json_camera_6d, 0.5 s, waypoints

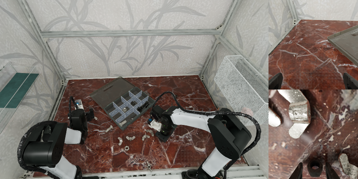R 167 282 819, 1 68 73, 66 -55 50, 35. L -327 127 875, -31 -42 85, 95 -19 26, 93. Camera 816, 0 -67 -74
{"right": {"position": [0.167, 0.282, 0.819], "rotation": [-0.749, -0.482, 0.455, 0.662, -0.555, 0.504], "gripper": 0.035}, "left": {"position": [-0.327, 0.127, 0.875], "rotation": [-0.048, -0.887, -0.460, 0.948, -0.185, 0.258], "gripper": 0.093}}

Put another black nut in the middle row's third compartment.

{"right": {"position": [0.166, 0.283, 0.820], "rotation": [-0.749, -0.483, 0.454, 0.662, -0.555, 0.503], "gripper": 0.031}, "left": {"position": [-0.327, 0.127, 0.874], "rotation": [-0.047, -0.887, -0.460, 0.948, -0.185, 0.259], "gripper": 0.093}}
